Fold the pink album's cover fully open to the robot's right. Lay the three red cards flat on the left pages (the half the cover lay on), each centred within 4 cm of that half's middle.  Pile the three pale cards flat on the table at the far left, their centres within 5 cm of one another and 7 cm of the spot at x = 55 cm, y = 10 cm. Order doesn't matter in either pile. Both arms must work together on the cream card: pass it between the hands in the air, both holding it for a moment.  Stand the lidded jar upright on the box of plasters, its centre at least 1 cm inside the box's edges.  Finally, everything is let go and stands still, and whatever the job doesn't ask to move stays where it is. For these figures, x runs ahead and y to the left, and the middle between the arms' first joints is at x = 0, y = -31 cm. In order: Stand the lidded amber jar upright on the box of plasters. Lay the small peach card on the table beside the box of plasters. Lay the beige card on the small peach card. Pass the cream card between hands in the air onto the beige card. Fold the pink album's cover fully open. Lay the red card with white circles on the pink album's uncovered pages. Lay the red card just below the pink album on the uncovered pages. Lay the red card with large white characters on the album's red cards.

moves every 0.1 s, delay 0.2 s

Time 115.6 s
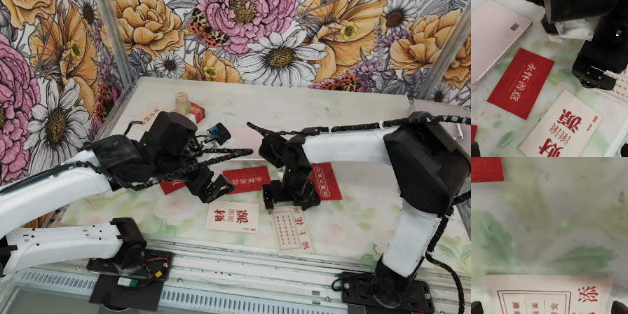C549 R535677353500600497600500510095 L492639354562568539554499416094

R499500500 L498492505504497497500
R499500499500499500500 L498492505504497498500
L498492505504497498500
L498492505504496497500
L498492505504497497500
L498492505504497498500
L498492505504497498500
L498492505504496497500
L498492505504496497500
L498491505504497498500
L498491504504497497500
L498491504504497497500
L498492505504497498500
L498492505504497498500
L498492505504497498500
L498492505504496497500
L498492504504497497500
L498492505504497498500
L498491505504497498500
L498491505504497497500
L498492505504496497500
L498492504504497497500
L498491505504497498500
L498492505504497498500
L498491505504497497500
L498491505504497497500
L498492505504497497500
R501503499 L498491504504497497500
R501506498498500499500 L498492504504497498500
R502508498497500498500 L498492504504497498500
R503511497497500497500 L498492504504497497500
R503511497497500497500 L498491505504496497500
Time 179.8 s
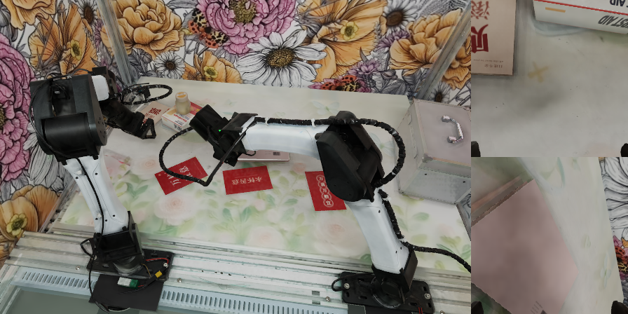C549 R497655400518555582535419547095 L425669416521592533589496454094

R458504484521498479500 L496491489498498505500
R480512499516502485500 L496489493500498504500
R499517512513506491500 L496489494500498504500
R508513519510507497500 L497489494500499504500
R511508523509508501500 L497489494500499504500
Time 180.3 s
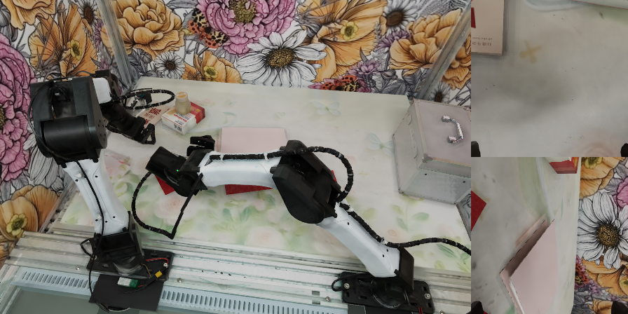C549 R480663390521536591507407536095 L425670413518594530589498455094

R507503518508506503500 L497489494500499503500
R504502513507504503500 L498489494500499503500
R501502509506503502500 L498488494500499503500
R502502508505503502500 L498488494500499503500
R501500508505503502500 L498488494500499503500
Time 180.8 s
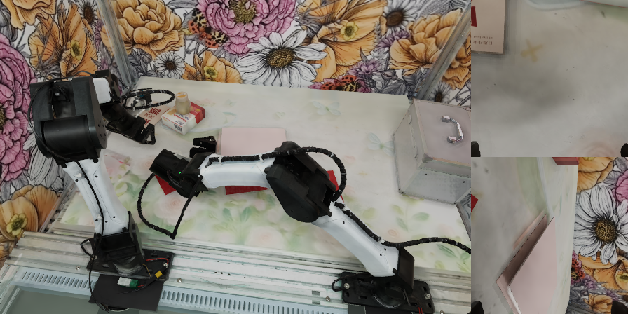C549 R482665394524533591507406532095 L425670413518594530589498455094

R501500508505504502500 L498488495500499503500
R502500508505504502500 L498488495501499503500
R501500508505503502500 L498489496501499503500
R501500508505503502500 L498491497
R501500508505503502500 L498493496
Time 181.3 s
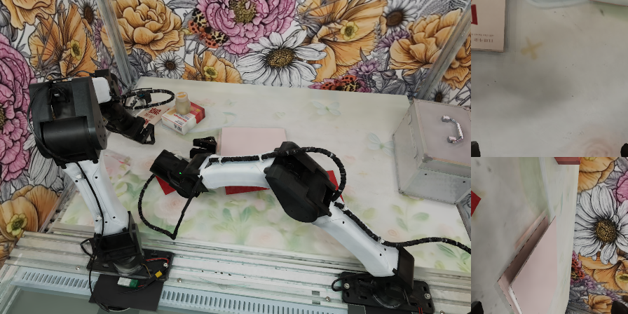C549 R482665394524533591507406532095 L425668412517594530589499455094

R502500508505504502500 L499494497
R501500508505504502500 L499494496
R501500508505504502500 L499494497
R501500508505503503500 L498494497
R501499508506503503500 L498493497
R501499508506503503500 L499493497
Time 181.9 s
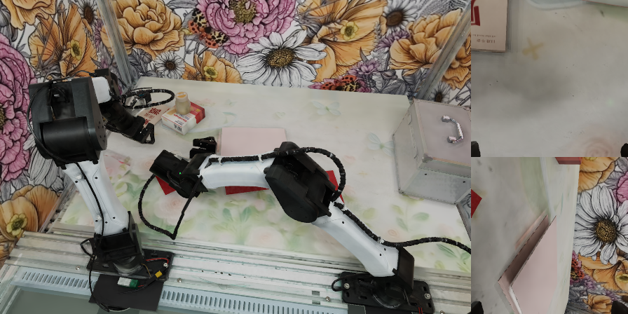C549 R482665394524533591506406533095 L425668412516594530589499455094

R502499508505504503500 L499494497
R502499508505504502500 L498493497
R502498508505504502500 L498493497
R501498508505504503500 L498493497
R501498508506504503500 L498494497
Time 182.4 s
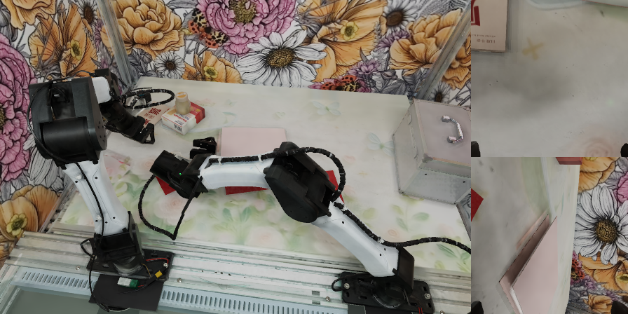C549 R482665394524533591506406533095 L425668412516594530589499455094

R501498508506503503500 L498493497
R501498508506503503500 L499494497
R501499508505503503500 L499494497
R502498508505504503500 L499495498
R502498508505504503500 L499495498
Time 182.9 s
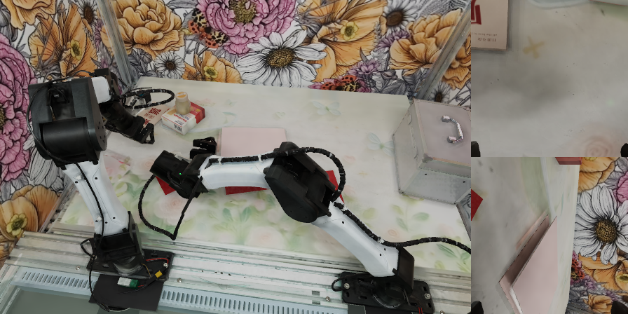C549 R482665394524533591507406532095 L424668412516594530589500455094

R502498508505504503500 L499495498
R501498508505503503500 L499495498
R501498508505503503500 L499496498
R501498508505503503500 L499495498
R501499507505503503500 L500496498
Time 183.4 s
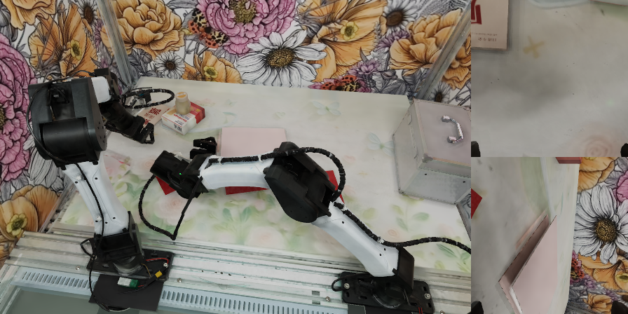C549 R482665394524532591507405532095 L424668412516594530589500455094

R501499507504503502500 L500496498
R501499507504503502500 L500497499
R501500507504503502500 L500497499
R501500507504503502500 L500498499
R501500507504503502500 L500498499
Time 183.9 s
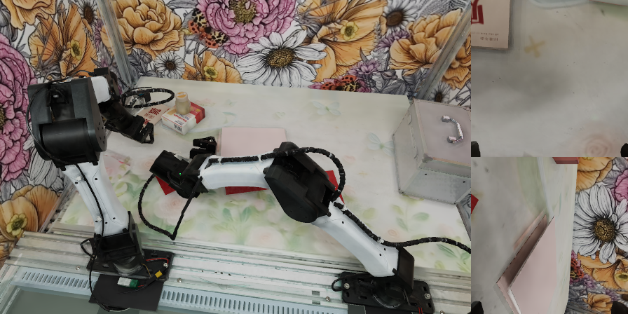C549 R482665394525532592507405531095 L424667412515594531589500455094

R501500507504503502500 L500497499
R501499507504503503500 L500497499
R501499507503503503500 L500498499
R502500507503503502500 L500498499
R503502508503503502500 L500497499
R504504508503503501500 L500497499
R505505509503503501500 L500497499
R504505508503503501500 L500497499
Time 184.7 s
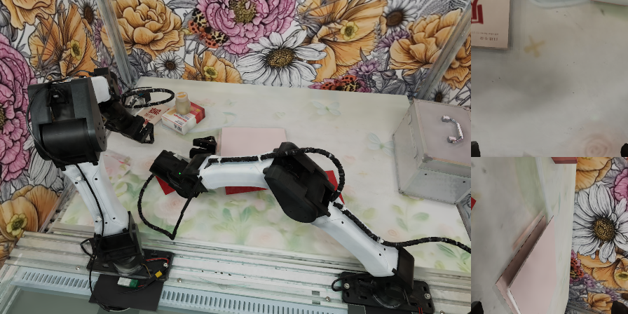C549 R482665395525531592508405530095 L424667412515594530590500455094

R503505507503503501500 L500497499
R502505506503502501500 L500498499
R502504506503502501500
R502503506503502501500
R502503506503502501500
